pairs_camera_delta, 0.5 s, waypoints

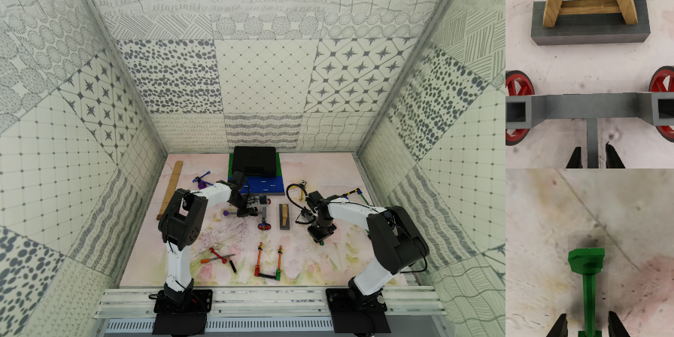R 285 303 866, 7 72 69, 85 -40 33, 31. L 12 203 922, 61 53 59, -6 77 -64, 19. Camera 877, -1 -64 -77

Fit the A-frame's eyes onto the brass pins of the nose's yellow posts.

R: position x=+1 y=-9 z=-5 rotation rx=+0.6 ry=+0.0 rz=+0.2 grip=-31 | L: position x=+0 y=+0 z=+0 rotation rx=+0.0 ry=-0.1 rz=+0.0 grip=-1
